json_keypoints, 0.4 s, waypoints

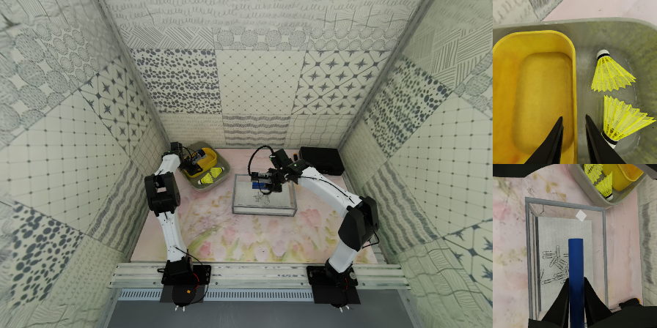R 348 -36 170, 26 41 -87, 96 -5 26, 19. L 527 337 64, 41 -41 -82, -76 -65 -5, 31. Camera -101 56 872, 64 0 -77, 1 -100 0
{"right": {"points": [316.7, -85.5, 274.5, 329.1, -34.7, 164.7, 366.5, -36.7, 174.9]}, "left": {"points": [478.2, 386.0, 161.6, 507.6, 320.2, 62.3, 546.2, 353.5, 64.8]}}

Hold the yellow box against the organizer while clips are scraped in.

{"right": {"points": [316.4, -85.6, 272.2, 336.3, -36.1, 164.2, 355.6, -37.1, 169.2]}, "left": {"points": [481.6, 387.2, 148.0, 520.9, 331.5, 48.7, 536.0, 344.5, 49.4]}}
